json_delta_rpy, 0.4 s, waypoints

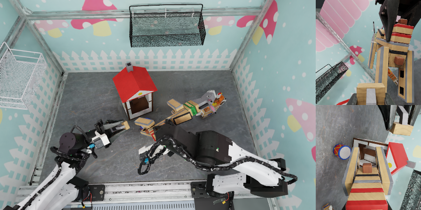R 155 -45 355, 59 47 -66, 52 41 75, 31. L 194 84 332, 27 -94 22, -68 -35 -64, 30. Camera -105 -27 986, 51 -3 -86, -3 -100 2

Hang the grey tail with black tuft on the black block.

{"right": {"position": {"x": 1.7, "y": 11.4, "z": 30.5}, "rotation": {"roll": 7.8, "pitch": -3.0, "yaw": 1.8}, "grip": 0.00}, "left": {"position": {"x": -37.8, "y": -18.5, "z": 28.8}, "rotation": {"roll": 0.2, "pitch": -17.0, "yaw": -7.4}, "grip": 0.00}}
